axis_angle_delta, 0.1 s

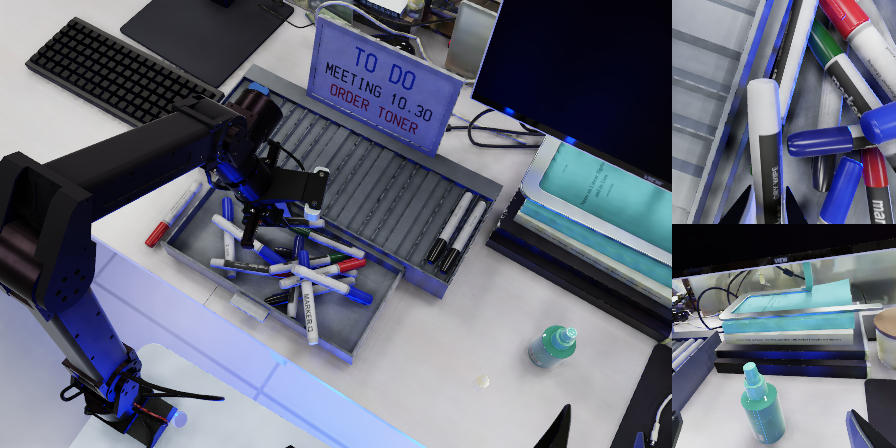R 241 -256 164, 98 19 -8, 18 -97 -17, 88. L 333 233 68, 11 -35 -93, -96 -29 0, 14. Camera 25 -26 867, 38 21 -90, 48 -88 0

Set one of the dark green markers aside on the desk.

right position: 0.0 0.0 0.0; rotation: 0.28 -0.96 0.02 0.1
left position: -0.7 -1.7 4.8; rotation: 0.16 0.07 0.98 5.5; gripper: 0.0
